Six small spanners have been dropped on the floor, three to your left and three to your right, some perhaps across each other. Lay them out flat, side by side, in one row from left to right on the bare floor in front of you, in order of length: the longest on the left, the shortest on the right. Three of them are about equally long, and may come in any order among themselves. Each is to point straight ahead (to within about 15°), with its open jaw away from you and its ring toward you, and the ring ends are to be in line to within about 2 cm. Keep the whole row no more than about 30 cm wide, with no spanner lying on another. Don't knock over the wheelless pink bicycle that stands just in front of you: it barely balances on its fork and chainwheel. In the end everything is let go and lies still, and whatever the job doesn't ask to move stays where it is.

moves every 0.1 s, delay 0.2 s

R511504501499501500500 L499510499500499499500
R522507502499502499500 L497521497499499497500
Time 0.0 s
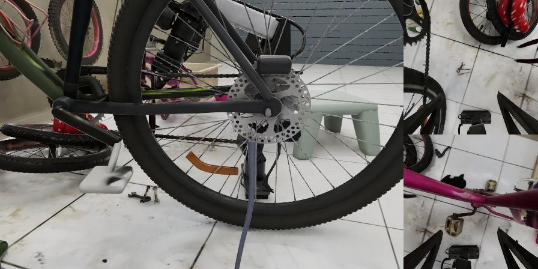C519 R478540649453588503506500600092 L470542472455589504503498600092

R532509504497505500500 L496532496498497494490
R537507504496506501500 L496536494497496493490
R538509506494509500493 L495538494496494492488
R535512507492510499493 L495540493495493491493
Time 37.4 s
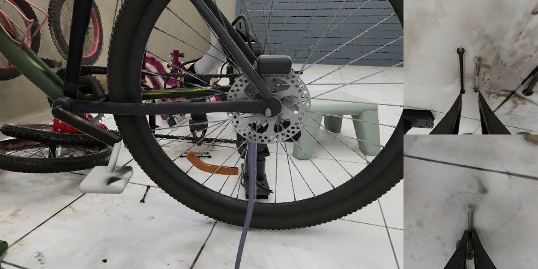C519 R526616709458590504514502599008 L497605538500600498499502600026

R497452508510500502494 L494491484503491500500
R495450498509500503494 L494494484503490500500
R493447490508500503494 L492493481503487500500
R493457495507500503494 L495492487503490500500
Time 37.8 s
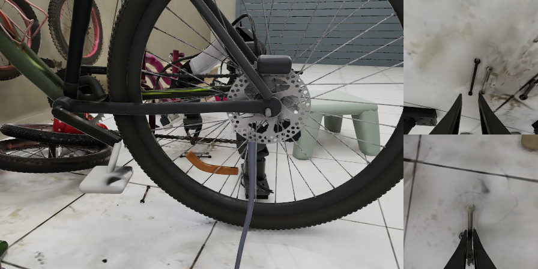C519 R526609707459591502514504599008 L492603531499600500488500599026

R492461489506500503494 L494493485503488500500
R491462482505500503494 L492493480503485499500
R491463483506500503494 L492494480503485499500
R490464479505500503494 L490494478503483500500
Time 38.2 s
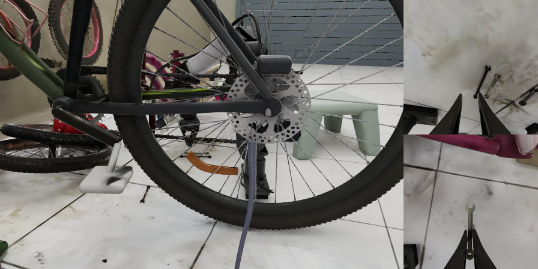C519 R525599701459591504514502599008 L488602524499600500476500597026

R490468472502500503494 L489494474503481500500
R492476479502500503494 L492494481503485500500
R492474480503501503494 L494495485503486500500
R491472474 L494495486503487500500
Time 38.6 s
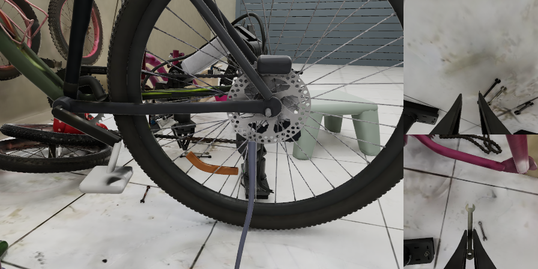C519 R523589694458591506513500599008 L484602515500600500459500591026

R489466468 L492495482503485500500
R492472479503501503494 L495495488503489500500
R491470481503501503494 L495495489503489501500
R490466479503500502494 L494495487503488501500
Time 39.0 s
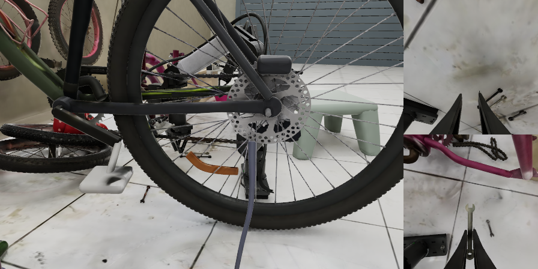C519 R521583685458591505513500599008 L481602508500600500447500585026

R488458476505500503494 L492496483503485501500
R490461486507501504494 L494496488502488501500
R490463483506502504494 L494496487502487500500
R489463478504502503494 L491496483502486500500
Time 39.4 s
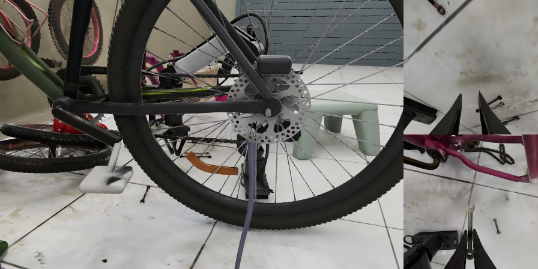C519 R519576676459591503511502599008 L478602502500600500437501578026

R488461475504502503494 L488497481502484501500
R487461474505502504494 L484498477502482501500
R487464472504503504494 L481499474502480501500
R488467469503503504494 L478499470502478501500
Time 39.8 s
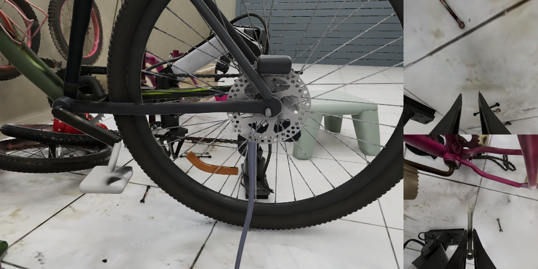C519 R516568668460591503509501600008 L477602494501600499427501568026

R489470468502504504494 L475497470502477502500
R490475469501505503494 L474498470502477502500
R492478471501506503493 L474500469501476502500
R494481475501508503493 L474503470501476503505
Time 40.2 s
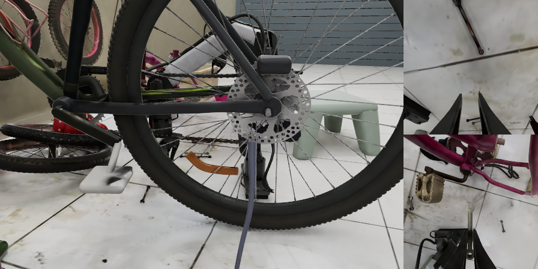C519 R511561657460591503505499600008 L472603482503600500413503549026

R495483477501508504493 L474504471501476503505
R496485480501509504493 L475506475501477503500
R495485481501509505493 L477508479500477503500
R494485483501508505493 L481511486500481504500
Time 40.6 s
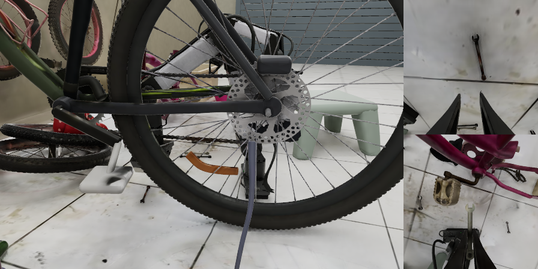C519 R508559647461592502503498600008 L467606471504600500404504527030

R494485484500508506493 L484512491500483504500
R494486484500508506493 L488511495500488503500
R493486483500508507493 L493512498501492501500
R492487481500508507493 L496512499501495500500
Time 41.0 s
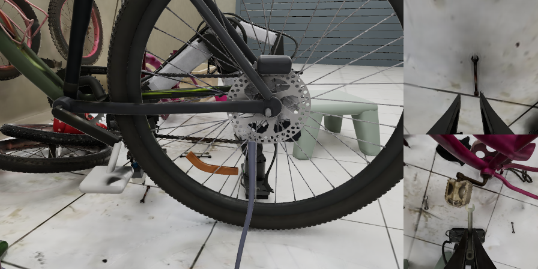C519 R507559639463593502502498600008 L463610466502600500401502511030

R491488480500509507493 L498512500501496500500
R489491477499509507493 L500511501501497500500
R487493475499509506493 L500510502
R487496471498509506493 L500510502
